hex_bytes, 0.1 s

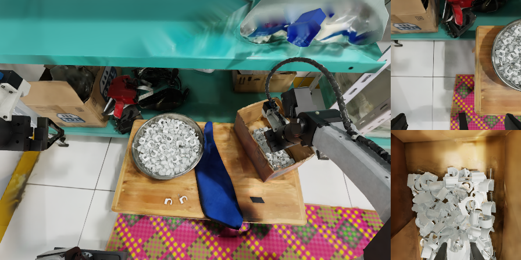R 233 608 276, -6 96 28, 94 -4 33, 23. L -359 392 206, 4 89 46, 100 -1 -7, 93. Camera 686, -3 89 46, 100 3 0

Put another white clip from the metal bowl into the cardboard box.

7F28018308037E4800E00800800800800800800000
